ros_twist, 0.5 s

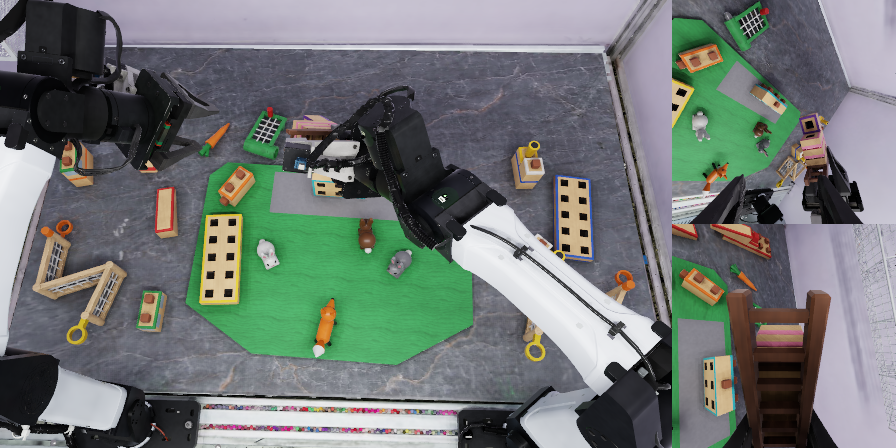R 377 -7 244, 67 50 -55, 69 -15 71, 31. L 359 169 301, 39 -53 -75, 54 -53 65, 52. Camera -1 -28 863, 38 3 -93, 3 -100 -2

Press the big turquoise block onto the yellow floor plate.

right_twist: {linear: {x: 0.045, y: 0.122, z: -0.038}, angular: {x: 0.32, y: -0.06, z: 0.21}}
right_gripper: {position: 0.000}
left_twist: {linear: {x: 0.102, y: 0.047, z: 0.012}, angular: {x: -0.18, y: -0.02, z: 0.26}}
left_gripper: {position: 0.052}
